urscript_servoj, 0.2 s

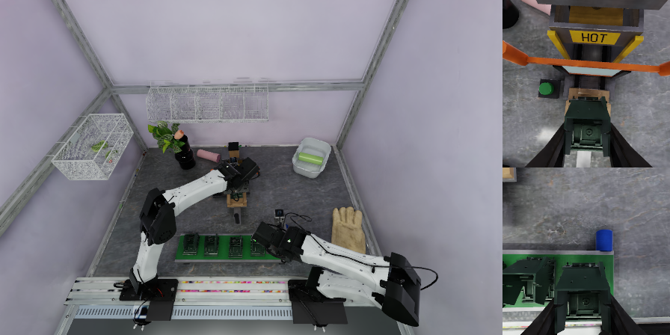R joints 60 60 39 -56 24 57, 152 -172 104, 46 0 -89, 2 -100 1, 45. L joints -48 122 108 -58 -26 -51, 383 1 127, 51 10 -85, 14 -99 -3, 46. Camera -128 -87 884, 63 2 -77, 1 -100 -2
servoj([1.0545, 1.0412, 0.6857, -0.9761, 0.4130, 0.9878]) # right
rq_move(129) # right
servoj([-0.8349, 2.1285, 1.8922, -1.0112, -0.4552, -0.8872]) # left
rq_move(127) # left

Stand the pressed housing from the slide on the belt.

servoj([1.0547, 1.0187, 0.6830, -0.9871, 0.4398, 1.0005]) # right
rq_move(255) # right
servoj([-0.8345, 2.1408, 1.8305, -0.9374, -0.4603, -0.8751]) # left
rq_move(255) # left
